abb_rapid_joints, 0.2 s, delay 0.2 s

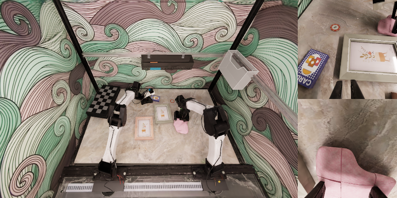R joints 17 119 83 -53 0 25, 372 -189 25, 3 0 -100, -13 -99 -1, 59. L joints -15 146 127 -44 50 55, 524 41 91, 10 -81 -58, -99 -13 1, 13. Camera -129 69 885, 65 -1 -76, -1 -100 0
T_ROB_R: MoveAbsJ [16.7,118.5,82.9,-52.6,0.0,24.8], vmax, fine, tool0;
T_ROB_R: g_MoveTo 58.8;
T_ROB_L: MoveAbsJ [-15.2,145.6,126.8,-44.2,49.5,55.1], vmax, fine, tool0;
T_ROB_L: g_MoveTo 13.4;

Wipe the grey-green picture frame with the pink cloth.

T_ROB_R: MoveAbsJ [17.1,120.2,81.4,-52.7,-0.1,24.3], vmax, fine, tool0;
T_ROB_R: g_MoveTo 58.1;
T_ROB_L: MoveAbsJ [-15.2,145.6,126.9,-44.2,49.5,55.1], vmax, fine, tool0;
T_ROB_L: g_MoveTo 12.5;
